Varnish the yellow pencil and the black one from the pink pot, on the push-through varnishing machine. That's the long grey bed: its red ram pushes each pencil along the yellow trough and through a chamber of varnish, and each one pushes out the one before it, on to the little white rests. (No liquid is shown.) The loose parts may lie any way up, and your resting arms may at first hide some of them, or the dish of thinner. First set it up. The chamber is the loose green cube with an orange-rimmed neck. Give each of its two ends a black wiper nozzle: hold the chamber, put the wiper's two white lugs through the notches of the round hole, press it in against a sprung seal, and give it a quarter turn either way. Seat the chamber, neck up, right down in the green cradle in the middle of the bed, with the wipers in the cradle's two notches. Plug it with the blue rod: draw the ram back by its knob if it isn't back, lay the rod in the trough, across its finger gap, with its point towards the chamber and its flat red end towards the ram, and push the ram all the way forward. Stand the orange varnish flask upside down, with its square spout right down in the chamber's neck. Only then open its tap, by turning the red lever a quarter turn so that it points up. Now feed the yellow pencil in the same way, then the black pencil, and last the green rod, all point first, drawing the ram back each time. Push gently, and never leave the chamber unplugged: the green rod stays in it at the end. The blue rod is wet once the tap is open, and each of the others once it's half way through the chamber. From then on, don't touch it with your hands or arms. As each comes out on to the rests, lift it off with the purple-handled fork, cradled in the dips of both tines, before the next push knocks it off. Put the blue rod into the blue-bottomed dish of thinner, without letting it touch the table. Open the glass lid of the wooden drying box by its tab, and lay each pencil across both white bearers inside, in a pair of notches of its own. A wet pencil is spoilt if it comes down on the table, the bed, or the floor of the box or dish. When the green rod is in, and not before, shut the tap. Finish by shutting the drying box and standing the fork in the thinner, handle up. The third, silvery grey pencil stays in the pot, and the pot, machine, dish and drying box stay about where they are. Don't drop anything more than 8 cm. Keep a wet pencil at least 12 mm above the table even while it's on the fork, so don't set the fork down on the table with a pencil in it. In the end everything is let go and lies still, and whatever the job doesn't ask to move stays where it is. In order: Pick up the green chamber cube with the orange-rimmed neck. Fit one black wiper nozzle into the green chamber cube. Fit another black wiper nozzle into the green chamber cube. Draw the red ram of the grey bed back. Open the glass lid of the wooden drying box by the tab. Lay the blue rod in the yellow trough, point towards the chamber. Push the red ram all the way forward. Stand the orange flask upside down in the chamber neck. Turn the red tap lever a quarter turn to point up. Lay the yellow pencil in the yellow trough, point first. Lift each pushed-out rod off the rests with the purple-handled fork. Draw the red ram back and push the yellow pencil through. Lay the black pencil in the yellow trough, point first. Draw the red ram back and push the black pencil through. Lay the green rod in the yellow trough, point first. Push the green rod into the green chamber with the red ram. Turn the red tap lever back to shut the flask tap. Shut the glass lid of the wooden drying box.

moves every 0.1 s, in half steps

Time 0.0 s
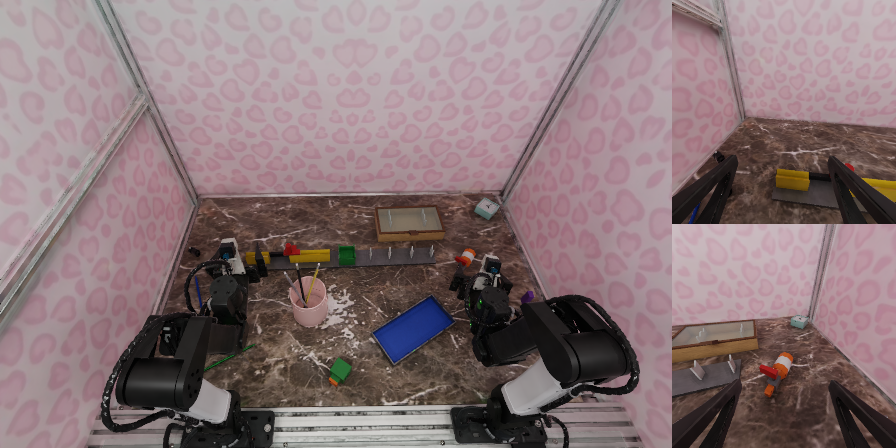C550 R595692370524517596597498476094 L433676378485503599599498515094

R500494500 L500496500497500500500
R500488500497498500500 L500492500494502500500
R500468500496498501500 L500480497489504500500
R499450501496496501500 L501464499486504500500
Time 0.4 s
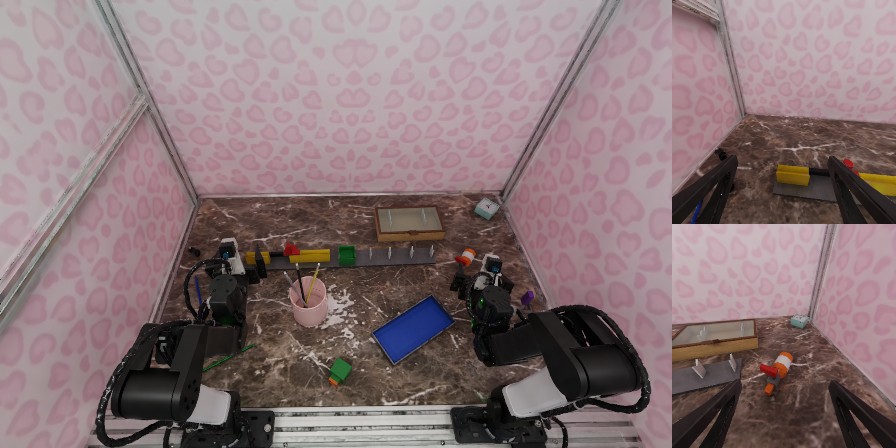C550 R595689370523518596597498477094 L433675377486507599599499515094

R500436503492494500500 L503454494480506500500
R499440501483494500500 L506462492472508500500
R497444494475492500500 L513476476463510500500
R496448490469490500500 L518488465456512499500
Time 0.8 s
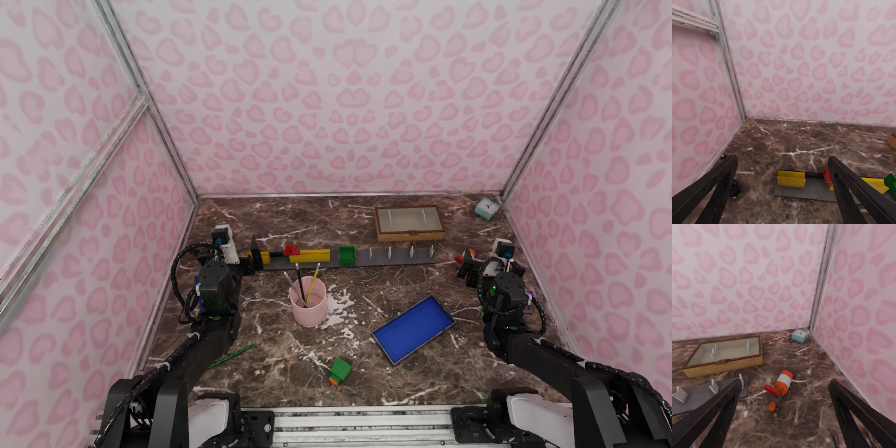C550 R595675371521516596598499479094 L434665376488511599599499513094

R492456477460488500500 L524492451452512500500
R484462465455486500500 L528492441449514500500
R475468446451482501500 L533490431446514500500
R470472434448480501500 L538488422445514499500
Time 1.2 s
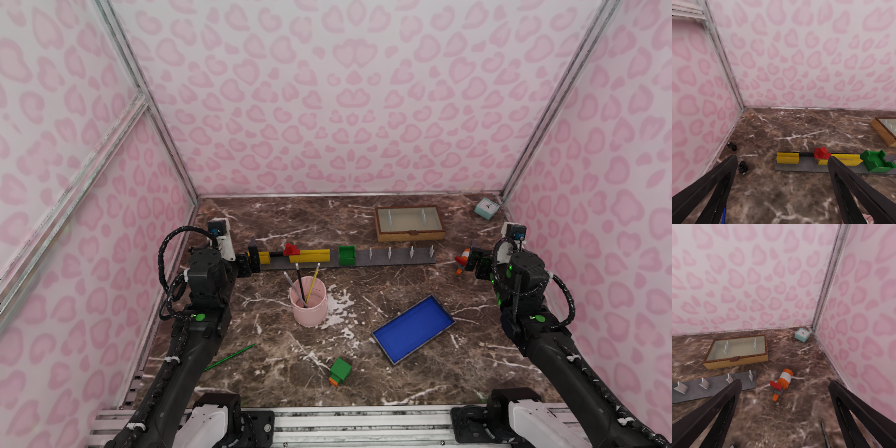C550 R593660367515529595599498485094 L437656368493530595600501507094

R466474421442478501500 L540486412442514499500
R460474412439476501500 L537484404441512500500
R456468402438474503500 L535480397438512500500
R455466392436472501500 L535478388436512499500
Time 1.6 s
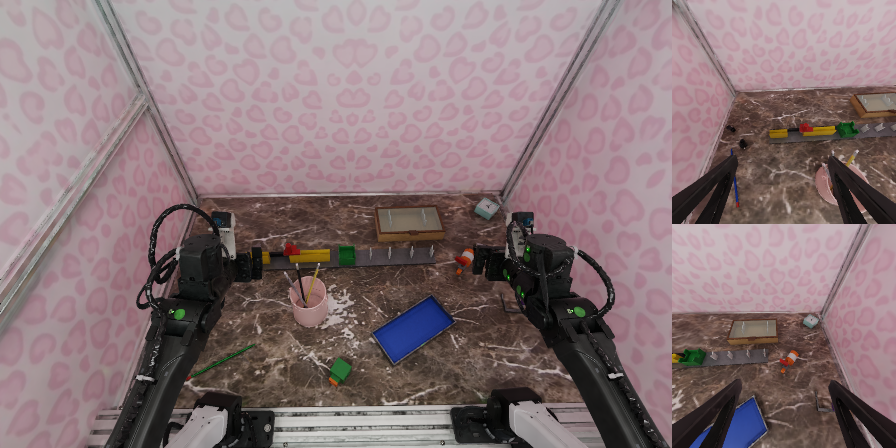C550 R588649357504549587600497497094 L444647357500550587600501499094

R460472395439474501500 L528482390438510500500
R463480398441476503500 L523492395439508501500
R475500415451482501500 L513510414449504503500
R482506431460488500500 L504516431460502503500
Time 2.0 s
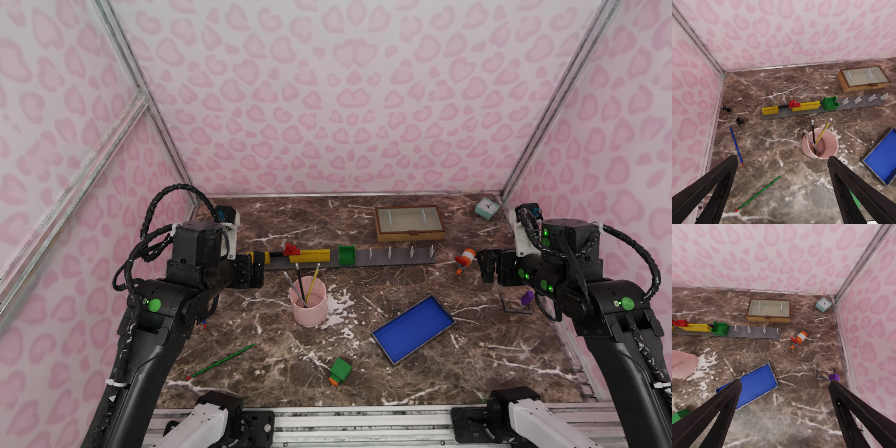C550 R583640346495566575600499508094 L449641345505568573600500492094

R489516452472492500500 L497520449472498503500
R493510467483494500500 L496512467483498503500
R497504480492498500500 L497502480492498500500
R497496489 L497498489
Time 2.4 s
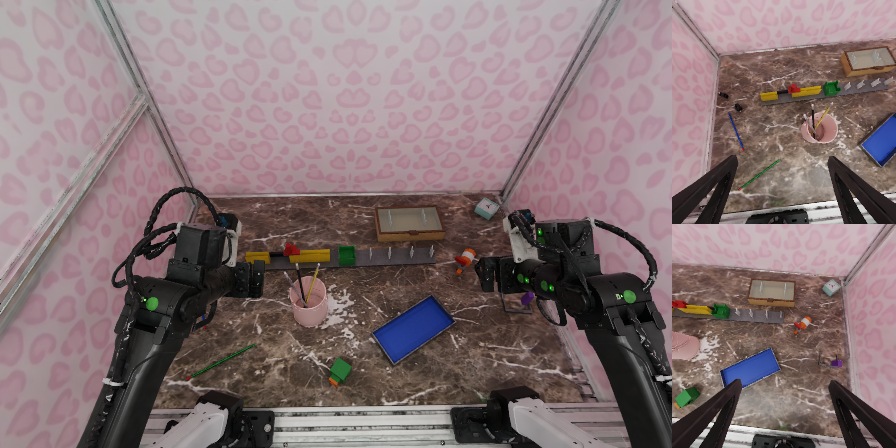C550 R582644342493574567599499510094 L449644341505575566600500492094

R499492493 L497494492
R499490496 L497492494
R497488497 L497492494
R497488497 L499490496
R497488497 L499490496
R497488497 L499490496
R497488497 L499490496
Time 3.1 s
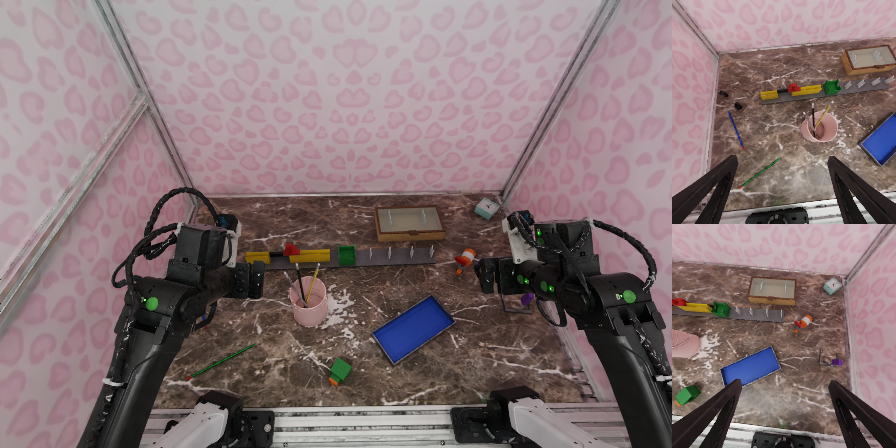C550 R582644341493575566599499511094 L449644340505575566600500493094

R497488497 L499490496
R499490499 L497492497
R499494499
hold
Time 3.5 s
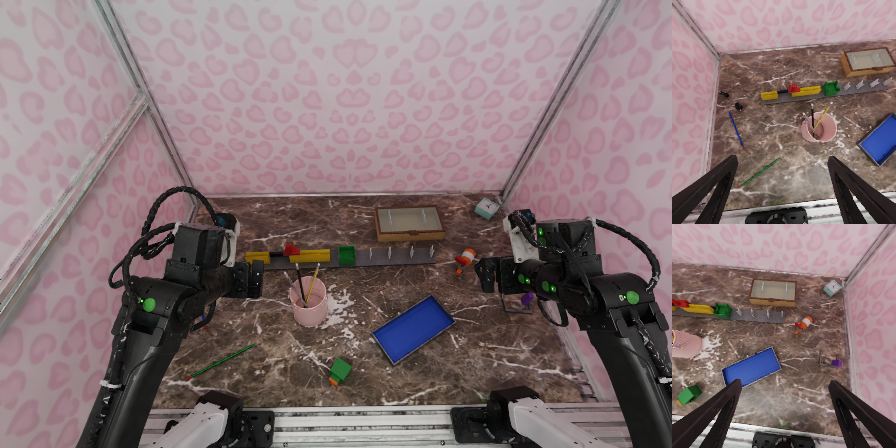C550 R582643341493574567599500511094 L449643340505575566600500493094

hold
hold
hold
L511514492492500497470
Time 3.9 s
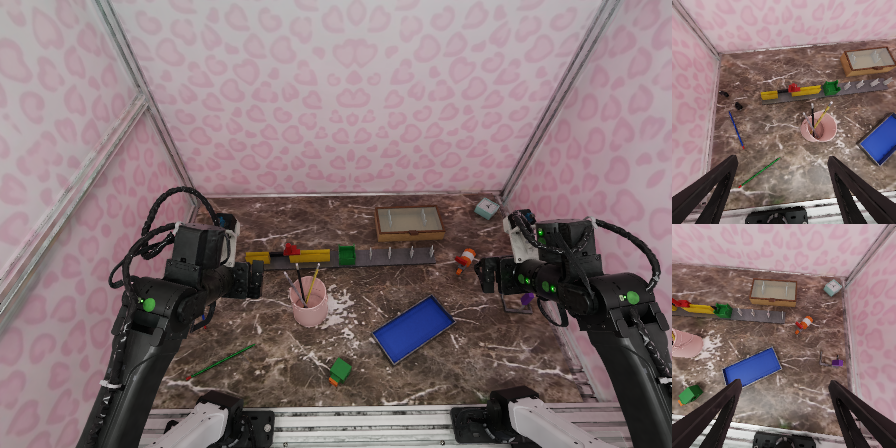C550 R582643341492574567599500511094 L449643340505575566600500493087

L524526484483502494470
L551558469465506493484
L572582456449508491500
L592604445438512497500
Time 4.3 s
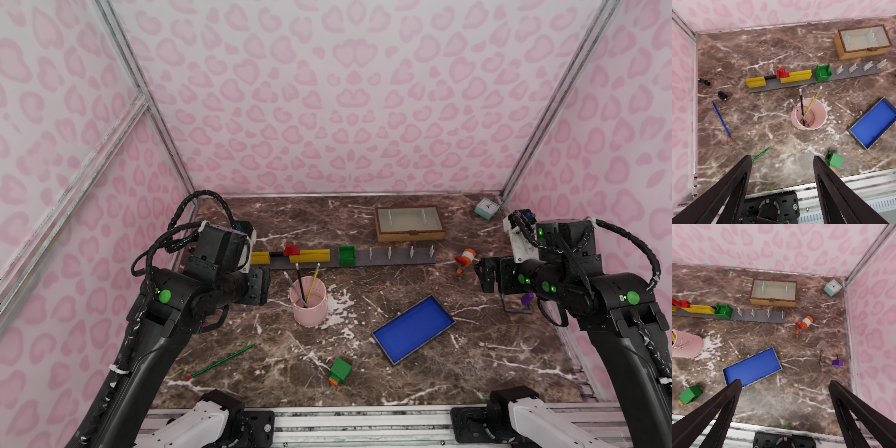C550 R581643341492574567599500511094 L458650336510584554599496487065

L598620439432512503500
L603630436435518511500
L602634435439520516500
L603630434452524517500
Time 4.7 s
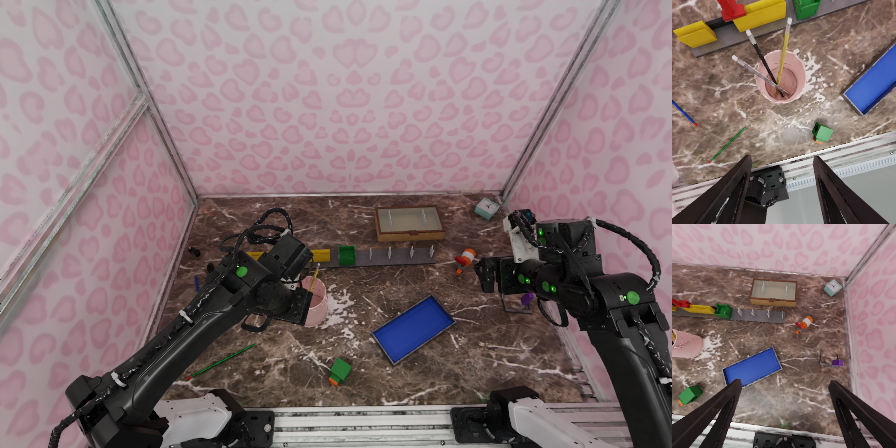C550 R581643341492574567599500511094 L476670328509597522597497475065

L606630436460528517500
L608628435472532514500
L609626436479534510500
L589614436483532508500
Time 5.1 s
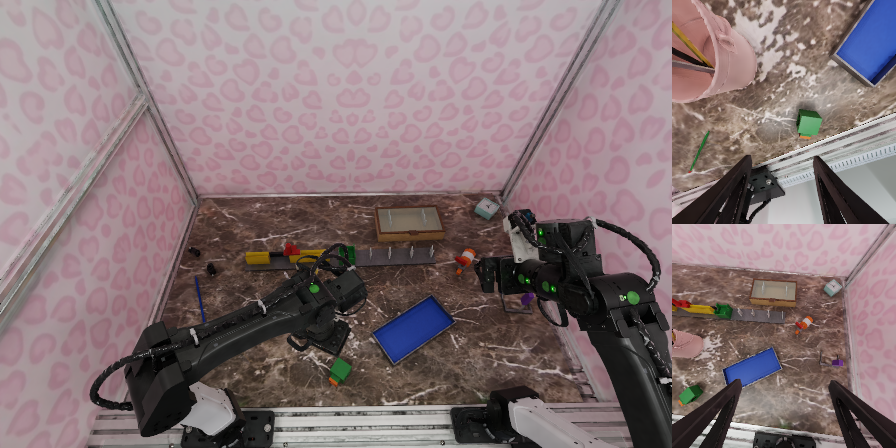C550 R581643341492574567599500511094 L493690317502600506589501455065

L571602438486530508500
L542574452489520506500
L521552462492514506500
L503532477493506504500
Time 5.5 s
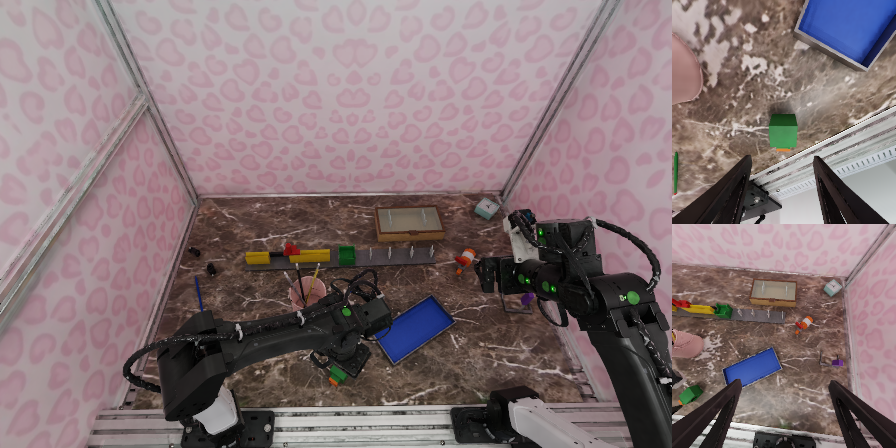C550 R581643341492574567599500511094 L502700311501600503583501444065

L494522483494502506500
L487520484493500507500
L486520483493500507500
L483520483492500508500
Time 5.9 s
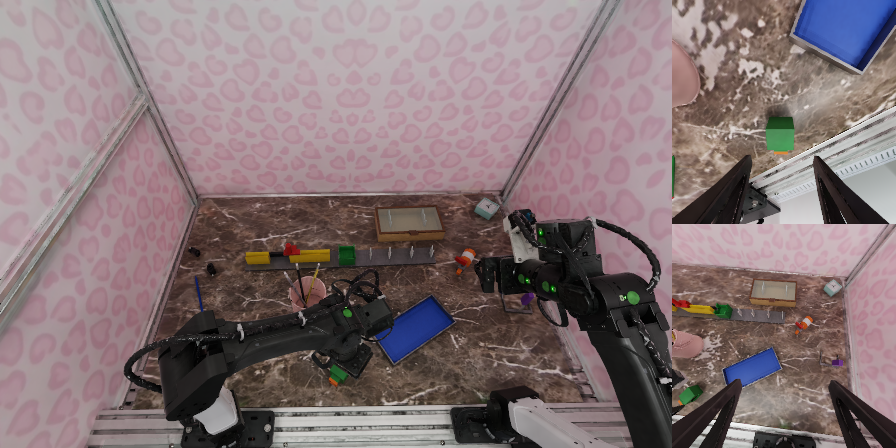C550 R582643341493574567599500511094 L503700311502600503583500444065

L483520483492500508500
L483518483492500508500
L483518483492500508500
L482518484493500510500
L482518484493502510500
L482518484493500510500
L483518483492500508500
L483518483492500508500
L483518483492502508500
L483518483492502508500
L482518484494500508500
L482518484494500508500
L482518484493500510500
L483516483492502508500
L483516483492502508500
L483516483492502508500
L484516484493502507500
L483516483493502507500
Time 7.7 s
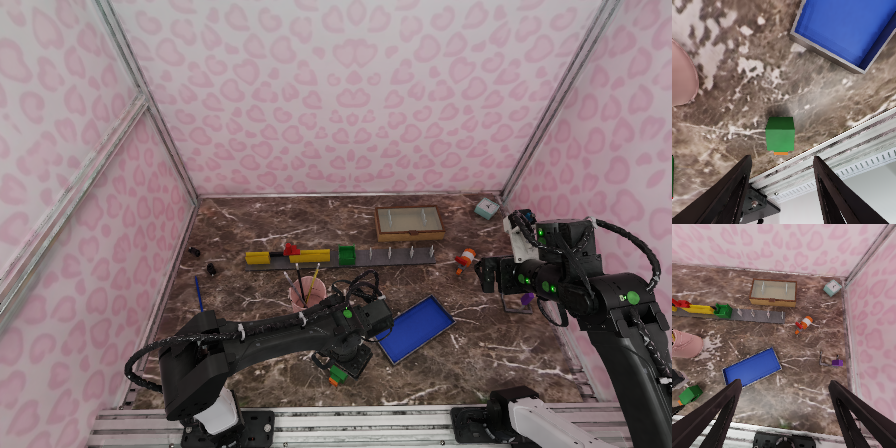C550 R582643341493574567599500511094 L503701311502600503583500444065

L483514486494502508500
L486512489494502508500
L487512487496502507500
L487510487494502506500
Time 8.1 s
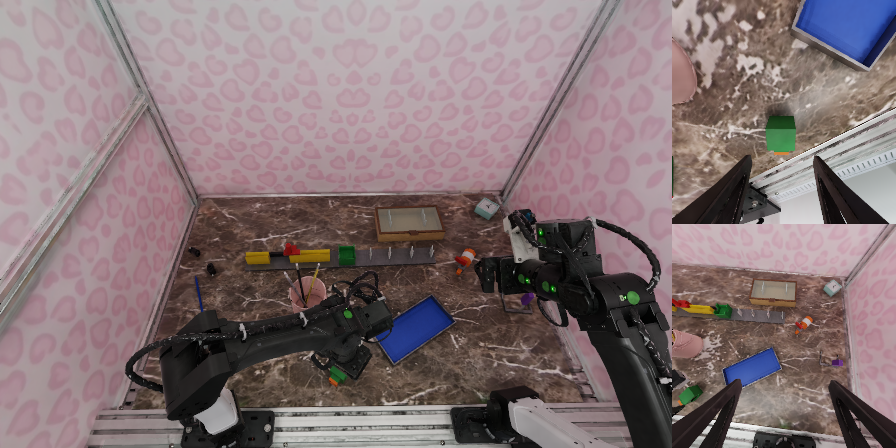C550 R582643341493574567599500511094 L503702310501600502583501444065

L487510487494502506500
L489510489494500506500
L487510490494500506500
L487518490496500507500
L489526492496500507500
L489544494497500506500
L489558494497500506500
L490562496
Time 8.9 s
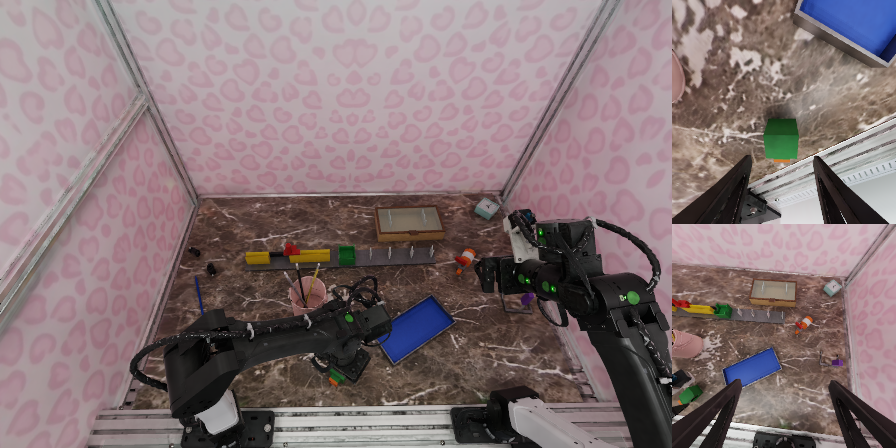C550 R582643341493574567599500511094 L502706310499600501583501444065

L496560499
L499550499
L499542499
L496532499
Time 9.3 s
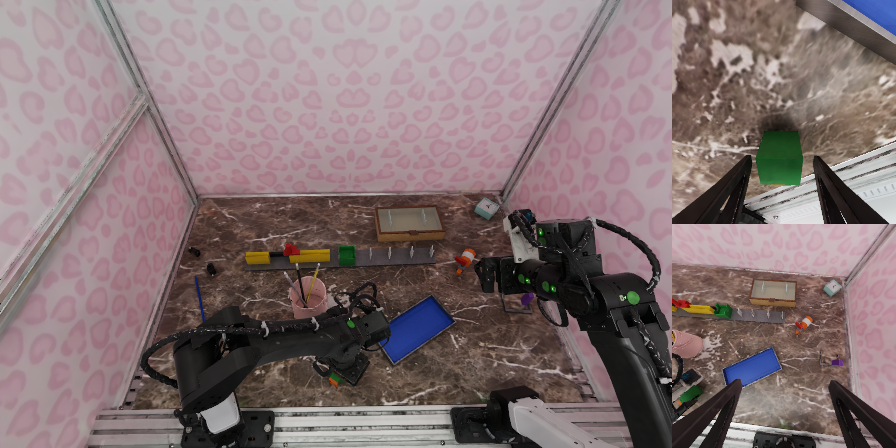C550 R582643341493574567599500511094 L502714310499600501583502444065

L494524497
L492518497
L490514496
L487512493
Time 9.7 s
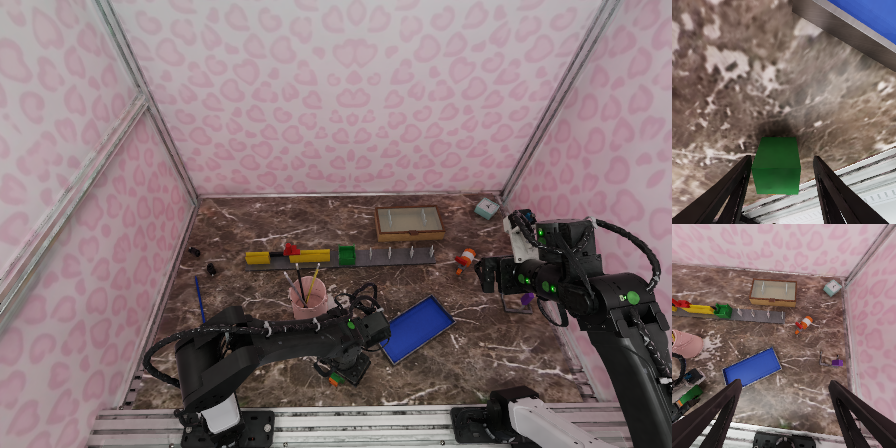C550 R582643341493574567599500511094 L503715311501600502583501444065

L486512492497500506500
L484512493497500506500
L484512493497500506500
L484512493497500506500
L484512493497500506500
L484512493497500506500
L489508494497500506500
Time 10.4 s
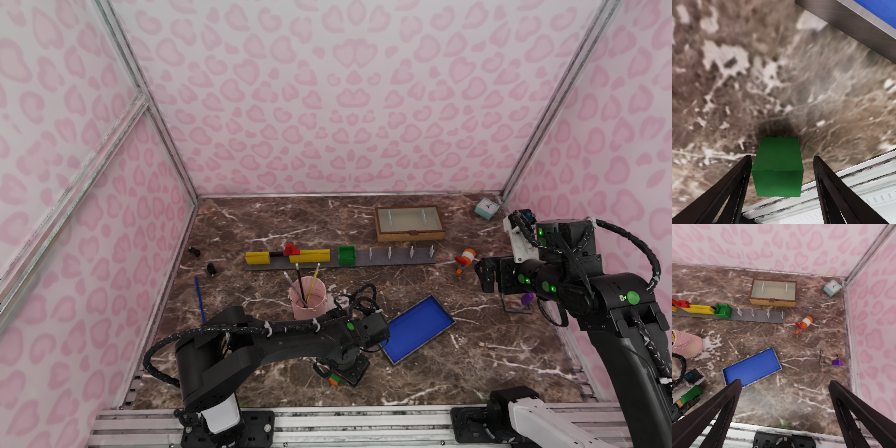C550 R582643341493574567599500511094 L502715310500600502583501444065

L490506496
L490506496
L490506496
L490506496
L490506496
L490506496
L490506496
L490506496
L493504496
L494502497
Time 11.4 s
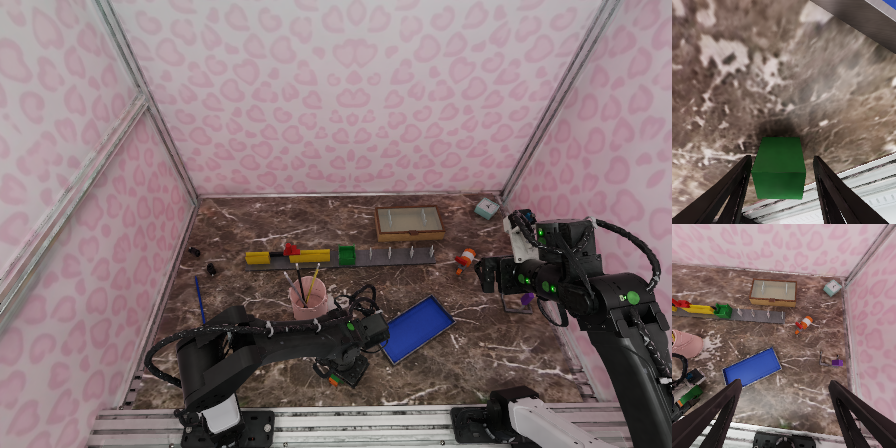C550 R582643341493574567599500511094 L502716310499600501583502444065

L496502499
L496500499
L496500499
L497500497
L497500497
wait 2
R506490517507512504470 L496500499499500501461
R508482534516522507470 L496500499499500501461
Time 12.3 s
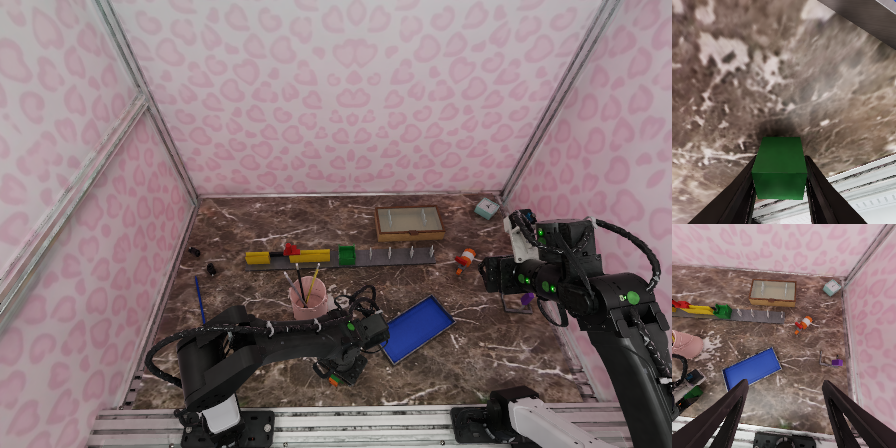C550 R582642341494574567600500509073 L502716310498600501583502444043

R503456576537542517484 L499500499499500501480
R497434613554558525500 L499500499499500501488
R473424634565560534500 L499500499499500501487
R456420640574560540500 L499500499499500501487
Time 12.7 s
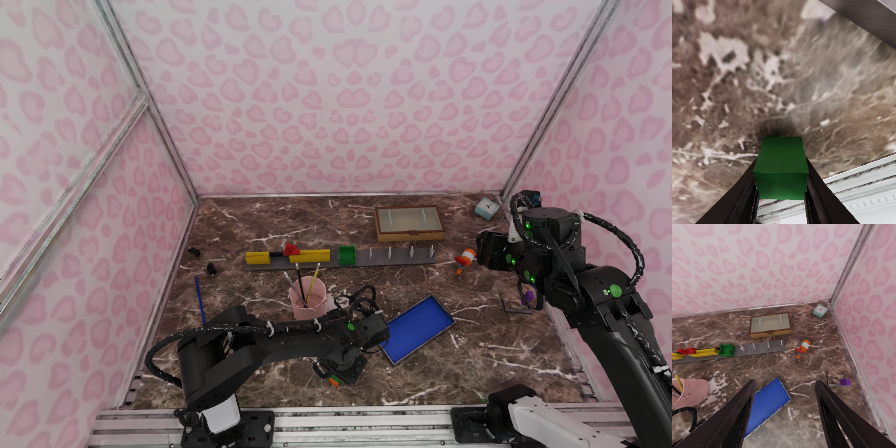C550 R578634354501556583599510492065 L502716310498600501583502444040

R424434624572546541500 L499490499
R405442603569536541500 L499482499
R388456569561524544500 L490460504503500503490
R378470548552516544500 L486438514510502501490
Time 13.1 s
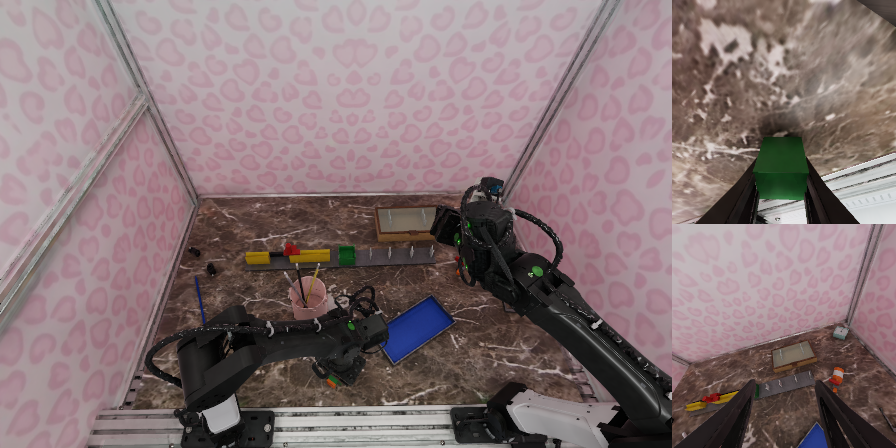C550 R558631368502532595595528488065 L500715309495600500583504444040

R371504521540508542500 L459412538525502506490
R371526501530504544500 L433390561540502509490
R377550479518500547500 L397384575549496516490
R383560467511496551500 L373386582555490521490
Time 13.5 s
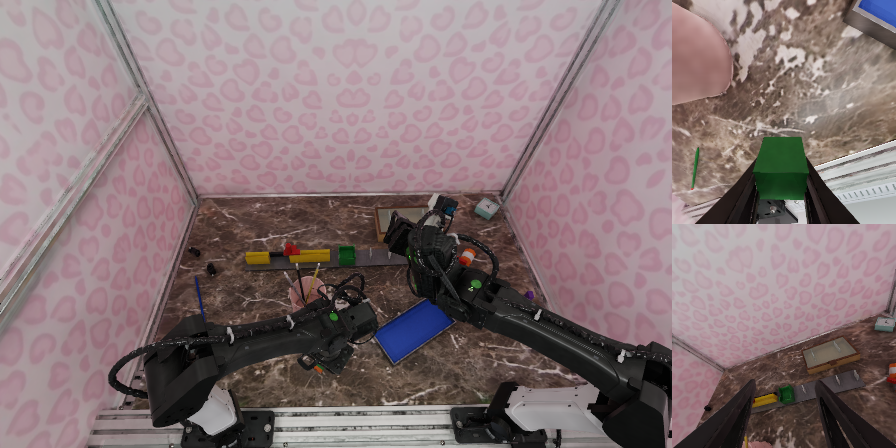C550 R535637366493521597589545497065 L490702316492599515584515447040

R394576453501496552500 L357394572554478523490
R401586443494494554500 L347402562551468523490
R419588442489494545500 L350414545545450514490
R436586445487494538500 L360422535540436506490
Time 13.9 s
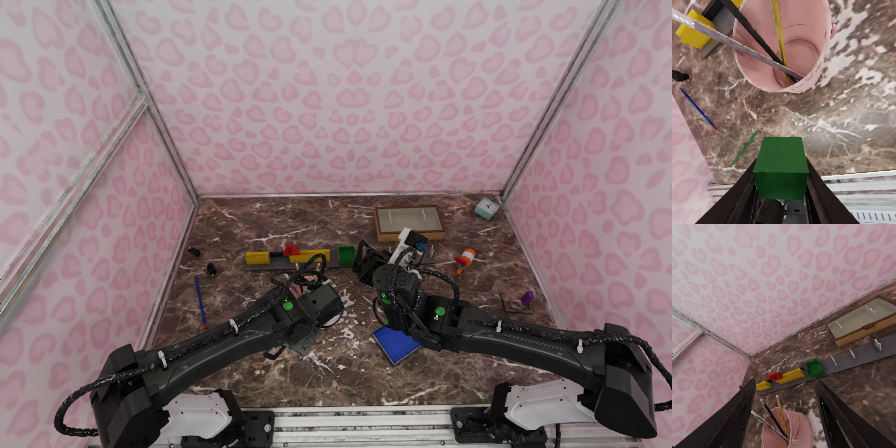C550 R517650356480522595578563502065 L469688325481592534590530469040

R462564462490498527500 L390438525533422490490
R477548475493500516500 L417452521525414477490
R493530490496504510500 L459464521517410463490
R500524497499504504500 L491468525511408452490
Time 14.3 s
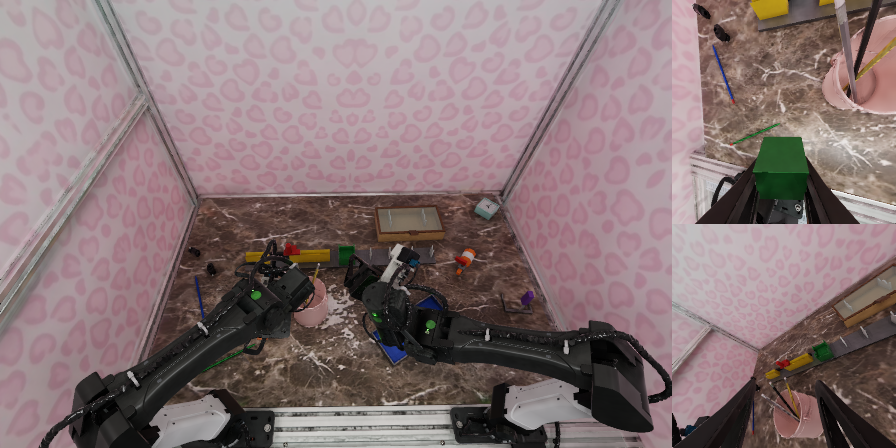C550 R513655351475524594571570501065 L456682328474591531597523513040

R504522501 L531472534506412441490
R504524501 L557480540499414434490
R504522501 L582484548492420426490
R504522501 L600482555489422421490
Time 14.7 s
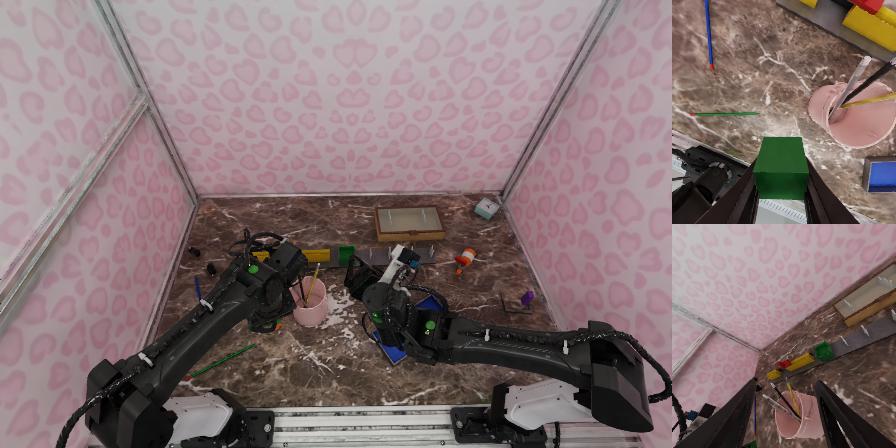C550 R513655351475523594570571501065 L459681333486597520588502548040

R504522501 L620474567483428415490
R504522501 L636466574479434411490
R504522501 L650454582476444408490
R504522501 L658444585475452407490
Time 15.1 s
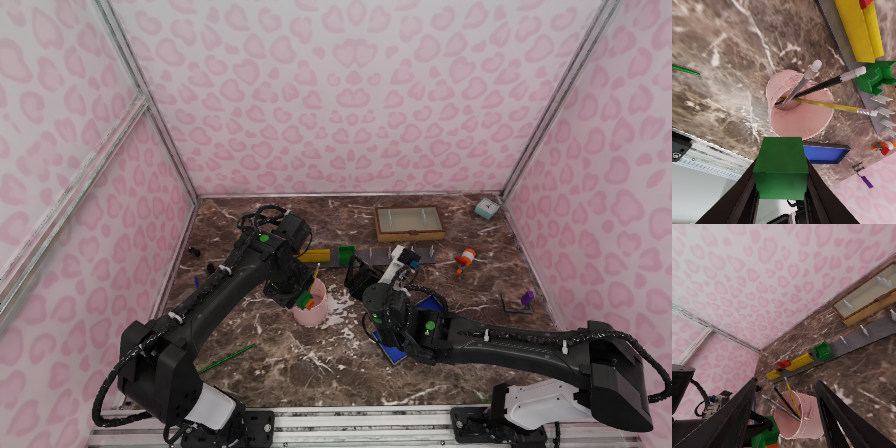C550 R513656351476523594570571501065 L476680343517598509562482576040

R504520501 L661430585475466407490
R501512501 L660420584475476407490
L639420574479488419490
L617424564484496431490
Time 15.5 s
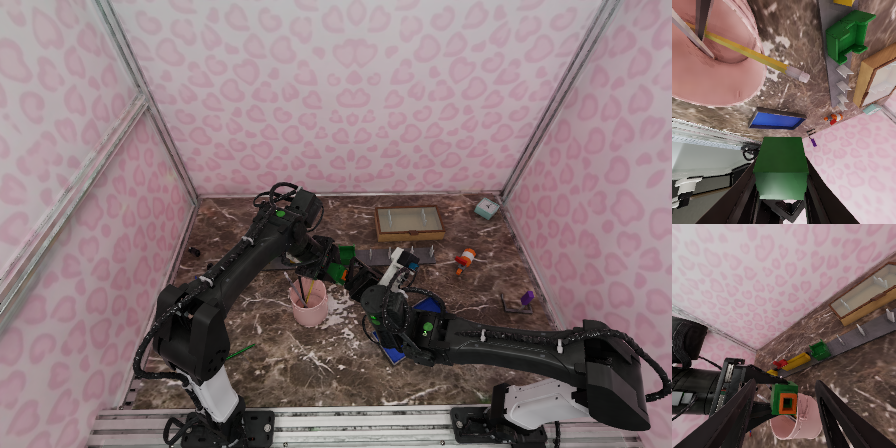C550 R513658351477524594572570500065 L498675356553585500541475588040

L582436545492500449490
L557446531497500463490
L533454518503500475490
L521460516504500482490
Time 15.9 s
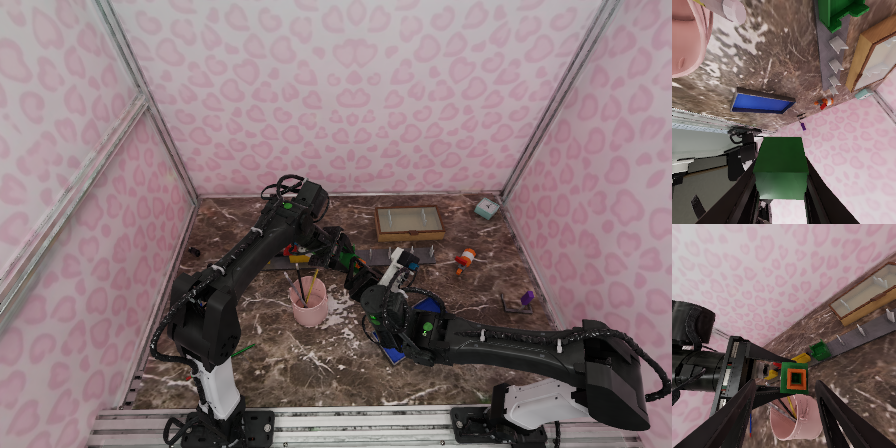C550 R513658351477524594572570500065 L507671360566575496536474590040

L517466514507500484490
L514468514506500486490
L513470513507500487490
L511472511506500489490
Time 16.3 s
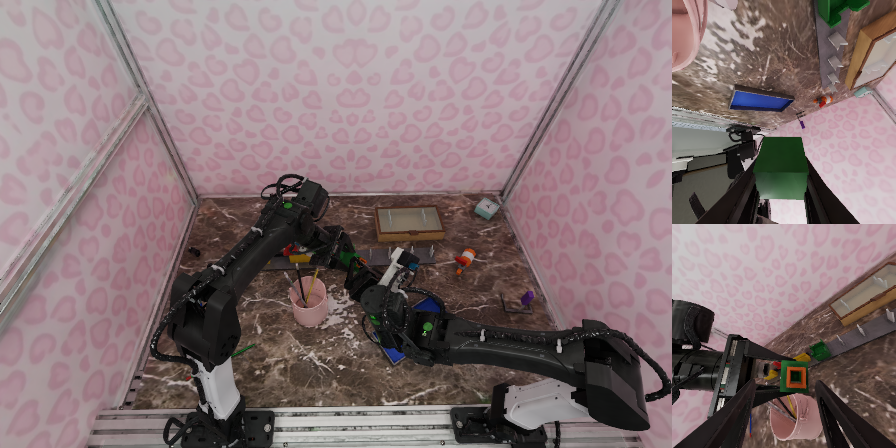C550 R513658351477524594572570500065 L508670361568574496535473590040

L510472513506500489490
L510472513506500489490
L510472513507500490490
L510472513507500490490
L510472513507500490490
L510472513507500490490
L510472513507500490490
L508476511507500490490
L506484508504500493490
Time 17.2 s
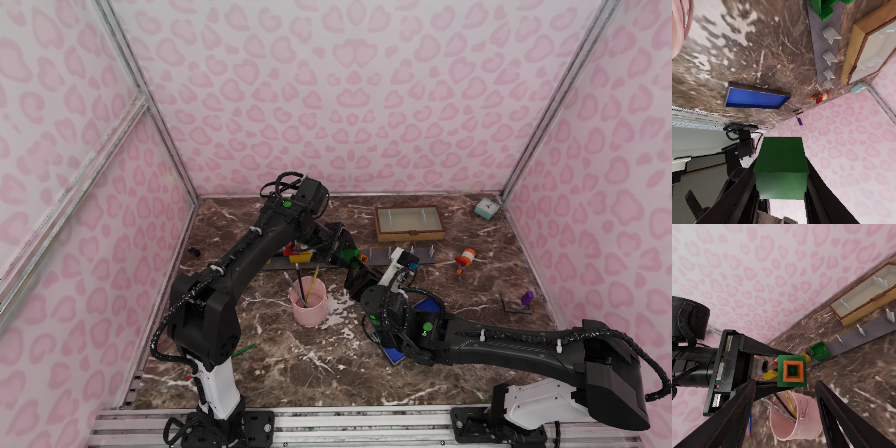C550 R513658351477524594572570500065 L509668362570572497534471589040

L503490506
L503492503
L501492501
L501494501
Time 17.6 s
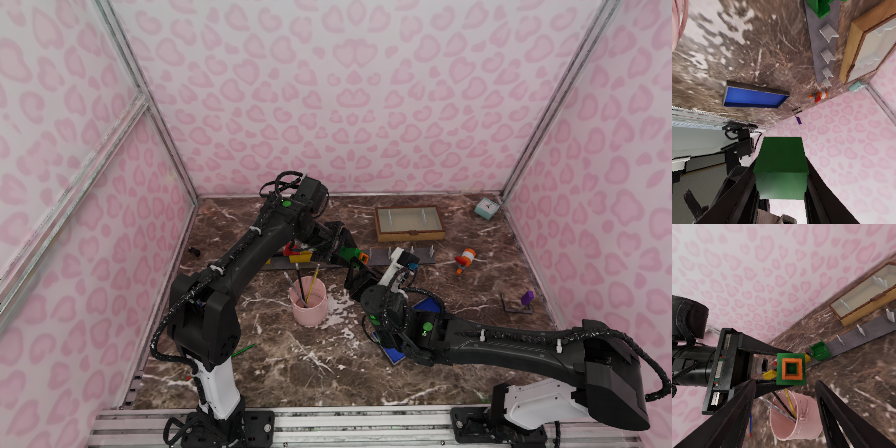C550 R513658351477524594572570500065 L509667362570571497534470589040

L501496501
L501496501
L501496501
L501496501
L501496501
L501496501
L501496501
L501496501
R500502506
R500504511
R499508521 L499498499
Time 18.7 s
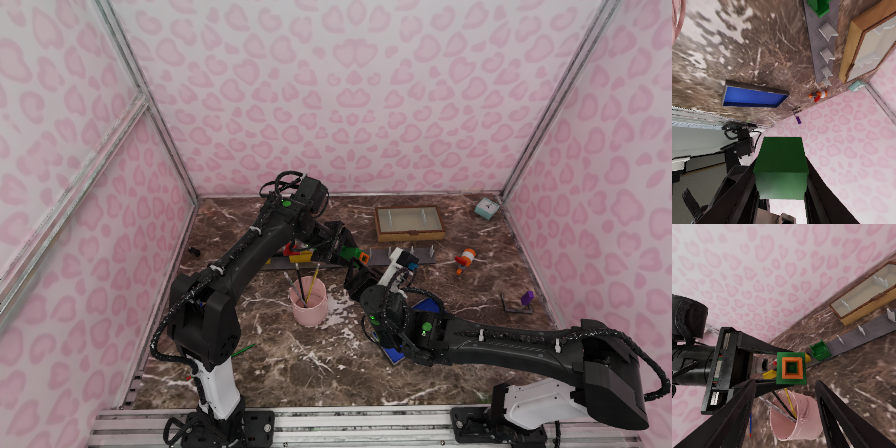C550 R513659351477524594571570500065 L509667362571571497534470589040

R494510528497498500500 L499500499
R493514538
R490512541497494500500 L497502497
R486504540500492503500 L497502497
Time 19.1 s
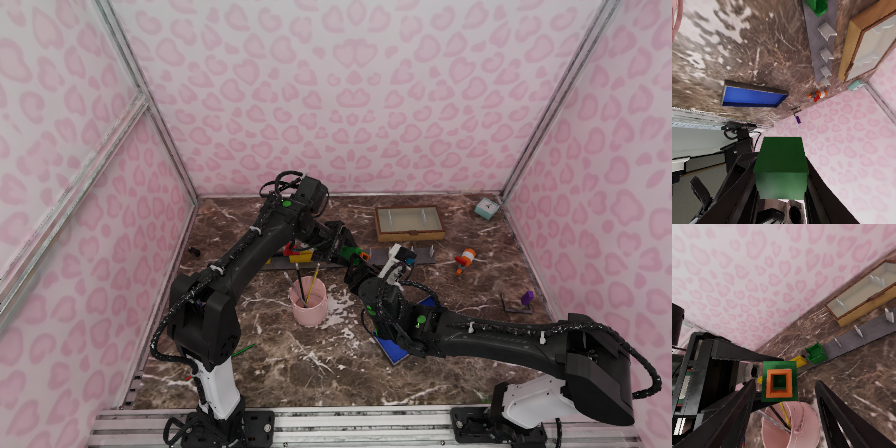C550 R514663357479526594572569496065 L509667362571571498534469589040

R483498534500490503500 L497502497
R483490525501490504500 L496502496
R482488518501492504500 L496502496
R483484511503492503500 L499502496
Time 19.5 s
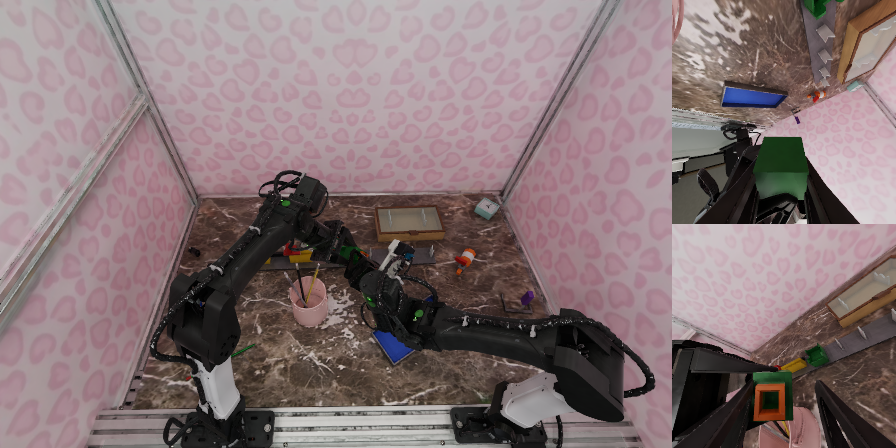C550 R514664361479527594572570497065 L509667363571571498533469589040

R483484508503492503500 L500502494
R486484506501492501500 L501502493
R486484506501492501500 L501502493
R484486504501492501500 L501502493
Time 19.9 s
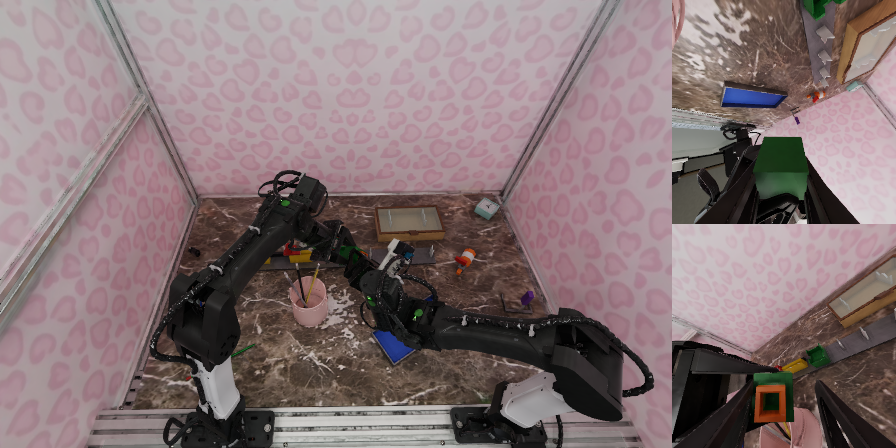C550 R514664361478526594572570497065 L508667363571571499533469589040

R487486504501494501500 L501502493
R486486503501494501500 L500502494
R487486504501494501500 L500502494
R487486504501494501500 L499502496
R487486504501494501500 L499502496
R487486504501494501500 L499502496
R487486504501494501500 L500502494
R487486504501494501500 L500502494
R487486504501494501500 L499502496
R490490501 L499502496
R493496501 L499502496
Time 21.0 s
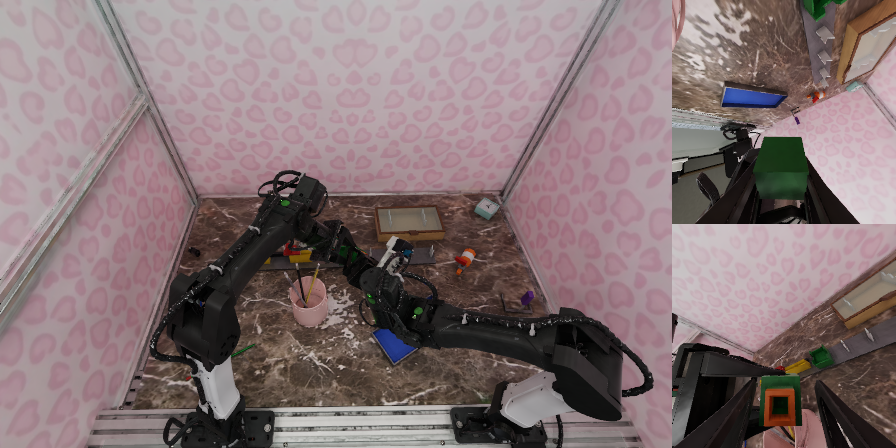C550 R513663362477526594571570499065 L508667363571571499533469589040

R496498501 L500502494
L500502494
L500502494
R496498499 L500500494
R496498499 L499500496
L499500496
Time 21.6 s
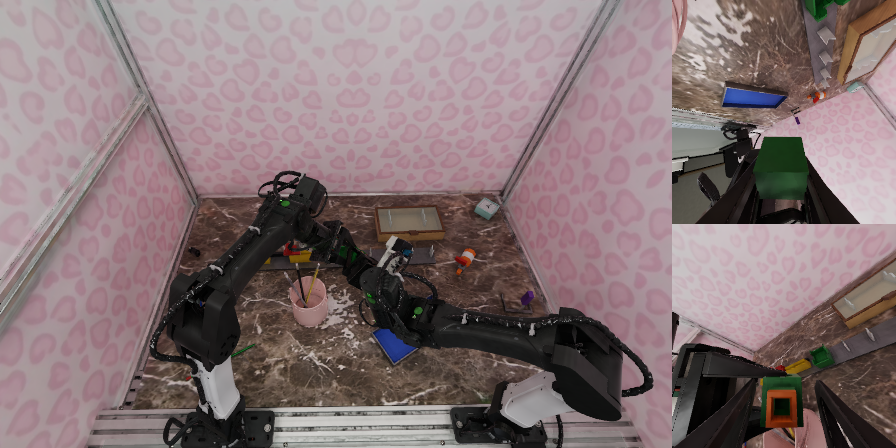C550 R512663362476526594571570499065 L508668363571571498533470589040

L500498497
L500498497
L500498497
L500498497
L500498497
L500498497
R501500501500500500485 L500498497
R500500503500500500485 L500498497
R500502503500500500492 L500498497
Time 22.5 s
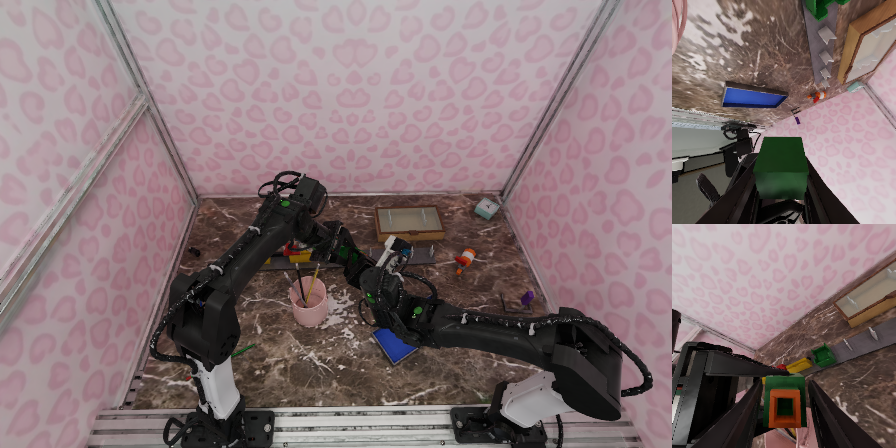C550 R511663362475526593571570500050 L508668363571571498533470589040

R500502503
R501502504
R500502506 L500496497
R500502503 L500496497
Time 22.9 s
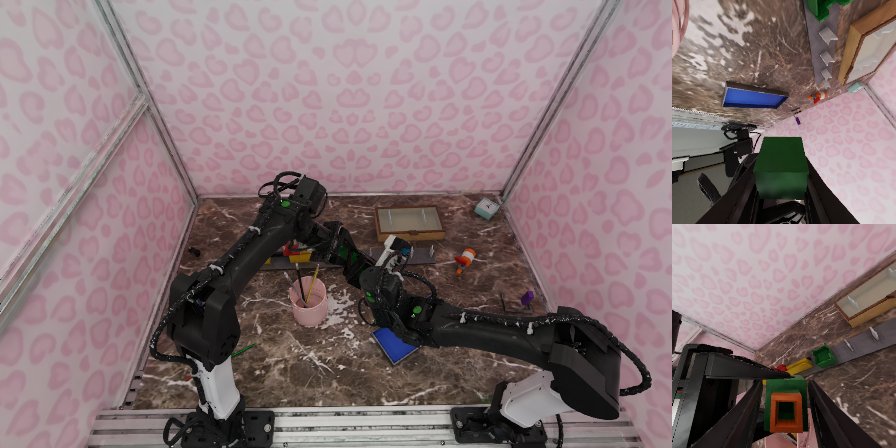C550 R511663362474526593571571500050 L508668363571571498533470590040

R500502503 L501496499
L501494499
L501494499
R501502501500502500473 L501494499
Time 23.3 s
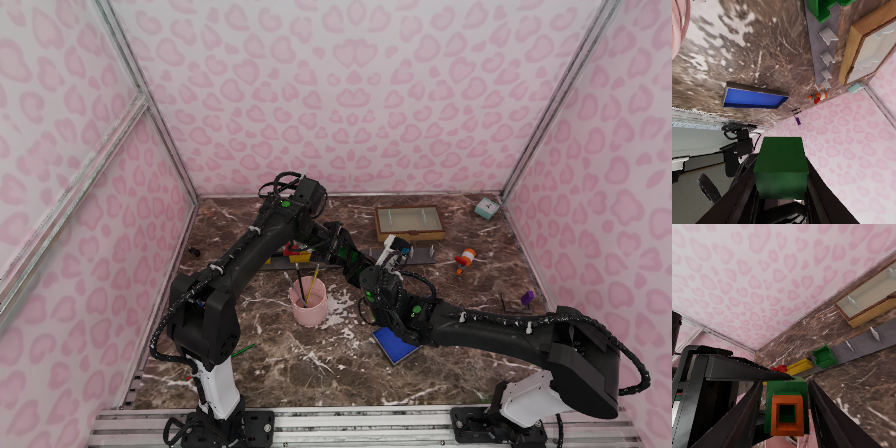C550 R511663362475526593571570500044 L508668363570571498533470590040

R501502501500502500473 L501494499
R503500500500502500486 L501494499
R503500500500502500486 L501494499
R503500500500502500486 L501494499
L501494499
L501494499
L501494499
L501494499
L501494499
L501494499
L501494499
L501496499
L501496499
L501496499
L501496499
L501496499
L501496499
L501496499
L501496499
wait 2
L501498499500502500523
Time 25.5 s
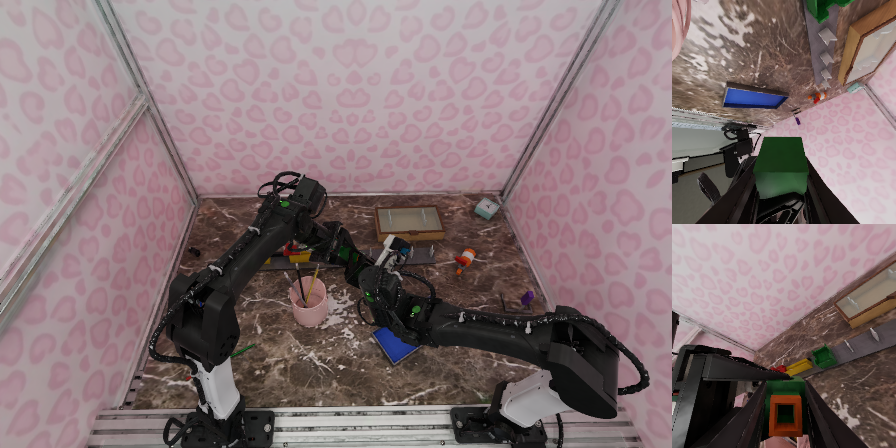C550 R511663362475526593571570500038 L508668363570571498533470590040

L503498500500502500523
L501500501499500501517
L494508508
R496500499 L493512510
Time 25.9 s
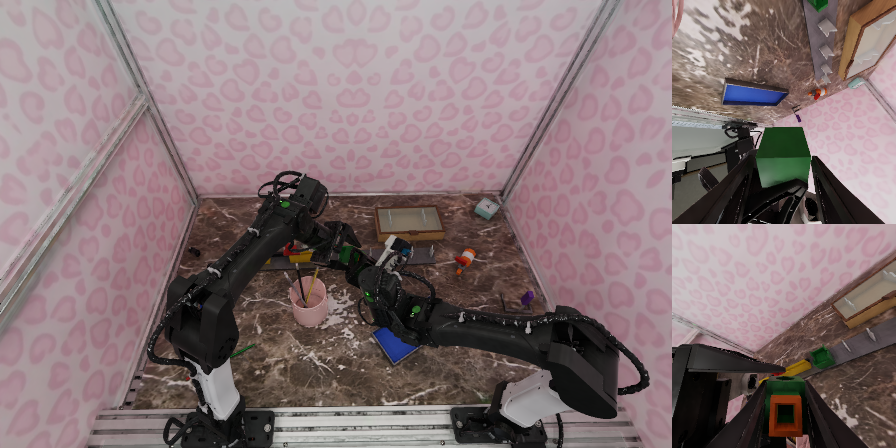C550 R512663362477526594571570498038 L509666361571570498534468589061

R494500500 L493512510
R494500500 L487506510
R496500499 L482502510
R496500499 L467488510
R494500500 L455478511
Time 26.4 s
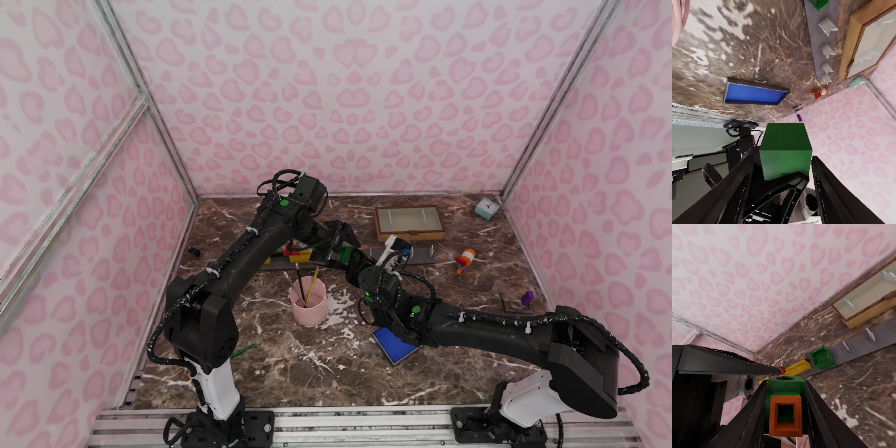C550 R512663363477526594571570498038 L508664361571570497534468588061

R494500500 L434480524504500507500
R494500500 L414494535513504513500
R496498499 L391532555523510525500
R496498499 L375564571530516538500
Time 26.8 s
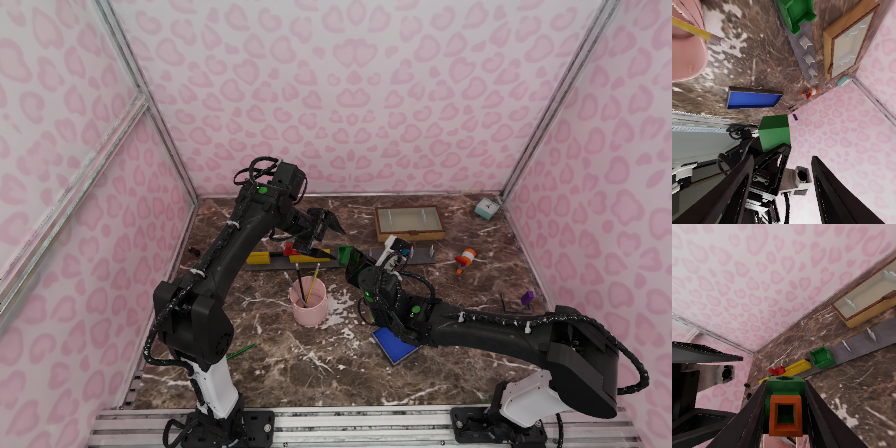C550 R512663362476526594571570498038 L497658366570571504537459583061

R496498499 L357594583532520550500
R496498499 L346618592532524558500
R496498499 L333630588525528562482
L326630580523530562482
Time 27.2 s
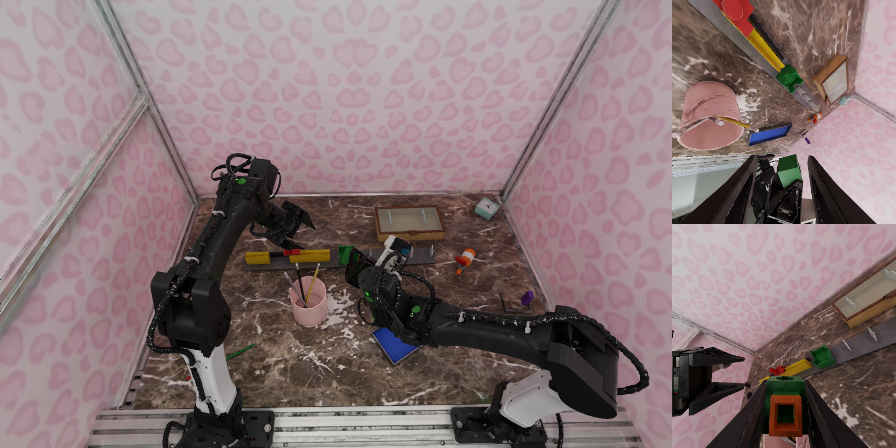C550 R511663362476526594571570499038 L477667379555583514553453571049

L319622568518534564489
L315618555513536564500
L310614542506540562500
L308614531500542562500
